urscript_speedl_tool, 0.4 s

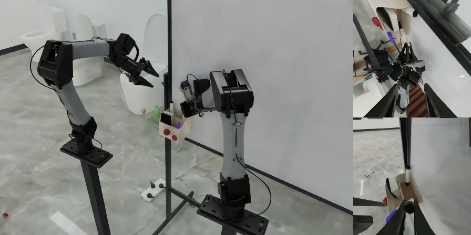R 43 657 1056, -37 56 74, 87 -8 49, 16. L -92 519 1058, 85 52 -10, 41 -53 74, 52. Camera 1695, 0 56 83, 100 -1 0

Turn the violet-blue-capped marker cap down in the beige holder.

speedl(in_tool([-0.001, 0.002, -0.001, -0.01, 0.00, 0.00]), a=5) # right
rq_move(100) # right
speedl(in_tool([0.000, 0.000, 0.000, 0.00, 0.00, 0.00]), a=5) # left
rq_move(112) # left
